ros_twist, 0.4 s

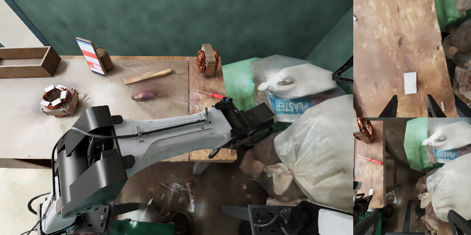R 276 -353 303, 47 0 -88, -1 -100 -1, 94. L 247 -123 33, 33 -10 -94, -22 -98 2, 40. Camera 53 6 543, 46 2 -89, 2 -100 -1

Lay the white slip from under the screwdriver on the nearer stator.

right_twist: {linear: {x: 0.000, y: 0.000, z: 0.000}, angular: {x: 0.00, y: 0.00, z: 0.00}}
right_gripper: {position: 0.095}
left_twist: {linear: {x: 0.000, y: -0.002, z: -0.027}, angular: {x: 0.00, y: 0.01, z: 0.02}}
left_gripper: {position: 0.042}
